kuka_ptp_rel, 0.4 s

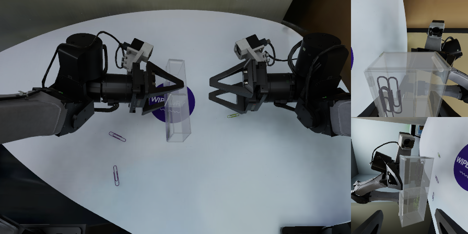R joints 14 97 37 36 -72 61, 293 -69 159, 5 99 -11, 8 -12 -99, 73. L joints -25 101 42 35 58 -68, 299 17 139, 7 -97 -24, 0 -24 97, 60. Camera 60 13 599, 37 0 -93, 0 -100 0

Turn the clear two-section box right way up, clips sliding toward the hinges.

R: PTP_REL {A1 -1.67, A2 -4.64, A3 9.88, A4 -47.46, A5 13.87, A6 -20.52}
R: GRIP(59.4)
L: PTP_REL {A1 -5.09, A2 -7.46, A3 3.39, A4 -24.86, A5 -14.94, A6 5.98}
L: GRIP(56.1)
